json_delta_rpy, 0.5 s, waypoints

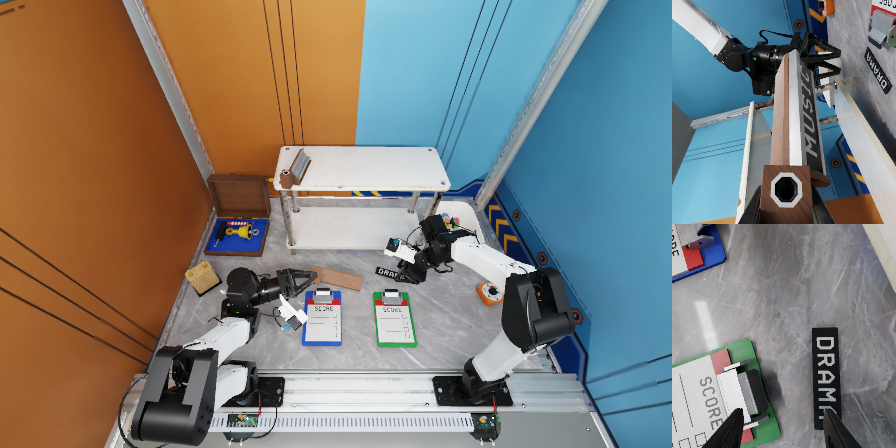R 316 -141 91, 12 52 -85, 93 -35 -8, 53. L 236 128 201, 32 -95 1, 28 9 -96, 27. Camera -143 75 863, 65 -1 -76, -1 -100 1

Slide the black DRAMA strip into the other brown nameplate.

{"right": {"position": {"x": 17.8, "y": -28.1, "z": -28.0}, "rotation": {"roll": -3.1, "pitch": -2.4, "yaw": -2.2}, "grip": 0.56}, "left": {"position": {"x": 0.1, "y": 0.9, "z": 0.0}, "rotation": {"roll": -0.1, "pitch": -0.2, "yaw": 0.4}, "grip": 0.00}}
